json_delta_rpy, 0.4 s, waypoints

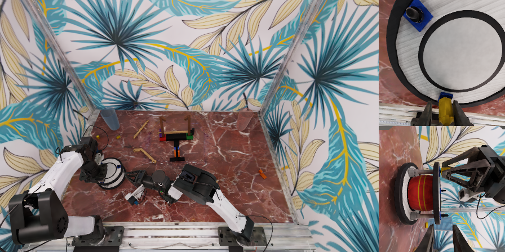R 239 217 91, 27 96 0, 0 0 100, 26. L 213 336 103, -2 2 -100, 15 -99 -2, 26. Camera -110 -60 911, 63 -2 -78, 0 -100 2

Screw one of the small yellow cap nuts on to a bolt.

{"right": {"position": {"x": -0.1, "y": -0.1, "z": 0.0}, "grip": 0.28}, "left": {"position": {"x": 2.0, "y": -1.9, "z": 3.0}, "rotation": {"roll": -0.1, "pitch": -0.7, "yaw": 56.4}}}
